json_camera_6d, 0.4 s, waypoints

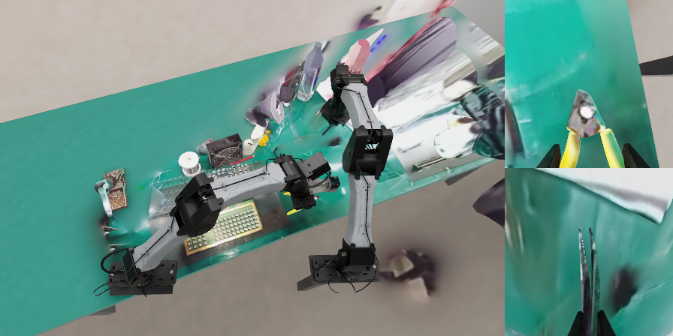R 309 -172 1030, 11 33 94, 75 59 -30, 12. L 177 104 885, 36 42 84, 12 87 -48, 50. Camera 895, 2 -47 -88
{"right": {"position": [0.309, -0.172, 1.030], "rotation": [0.653, -0.735, 0.182, 0.749, 0.592, -0.297], "gripper": 0.012}, "left": {"position": [0.177, 0.104, 0.885], "rotation": [0.925, -0.277, -0.262, 0.123, 0.867, -0.484], "gripper": 0.050}}

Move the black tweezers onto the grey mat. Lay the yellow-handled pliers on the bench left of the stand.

{"right": {"position": [0.272, -0.083, 0.960], "rotation": [0.388, -0.886, 0.254, 0.920, 0.354, -0.169], "gripper": 0.000}, "left": {"position": [0.015, 0.041, 0.853], "rotation": [0.765, -0.639, -0.082, 0.567, 0.728, -0.385], "gripper": 0.009}}
